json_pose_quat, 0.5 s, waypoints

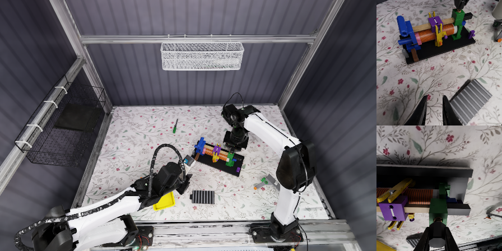R 327 -158 132, -1 0 -100, -38 -92 1, 21. L 207 56 134, 55 -56 -61, -72 -70 -1, 21. Camera -123 62 872, 63 -1 -78, -2 -100 0
{"right": {"position": [0.327, -0.158, 0.132], "rotation": [0.002, 0.981, -0.196, -0.005], "gripper": 0.021}, "left": {"position": [0.207, 0.056, 0.134], "rotation": [0.168, 0.827, -0.350, 0.406], "gripper": 0.021}}

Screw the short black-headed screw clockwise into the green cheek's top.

{"right": {"position": [0.328, -0.158, 0.131], "rotation": [0.002, 0.743, -0.670, -0.005], "gripper": 0.018}, "left": {"position": [0.207, 0.055, 0.134], "rotation": [0.168, 0.827, -0.349, 0.407]}}
